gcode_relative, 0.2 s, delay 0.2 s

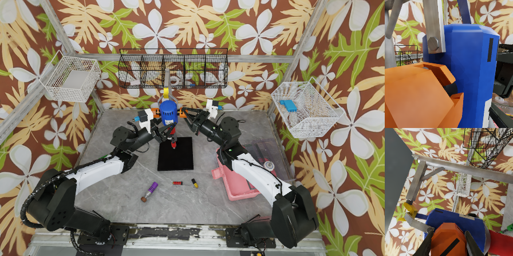R 350 -30 389, 55 81 20, 25 7 -97, 36. L 348 28 352, 49 -82 30, -85 -52 -3, 62. Camera -127 -66 871, 64 1 -77, 2 -100 0

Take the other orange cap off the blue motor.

T1 G91 G1 X0.0 Y-2.6 Z2.1 A0.2 B-0.3 C-0.3 S24.4
T2 G91 G1 X-0.6 Y0.0 Z0.0 A0.0 B0.0 C0.0 S49.9
